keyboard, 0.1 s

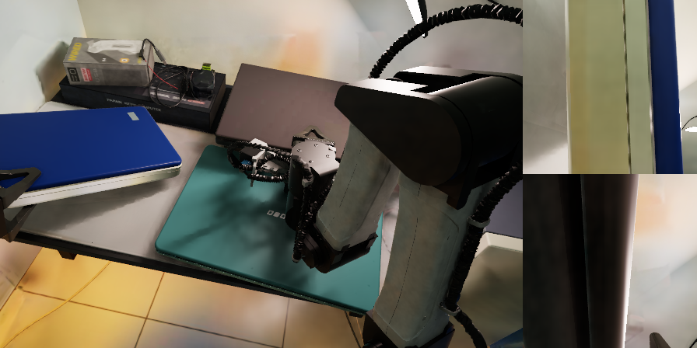R 138 453 476, 15 16 98, 0 -99 16, 51. L -280 440 329, 47 25 85, 20 -96 17, 40. Camera 538, 8 75 65, 99 -11 0

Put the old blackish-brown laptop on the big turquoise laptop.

R> f1 x40 L> x40
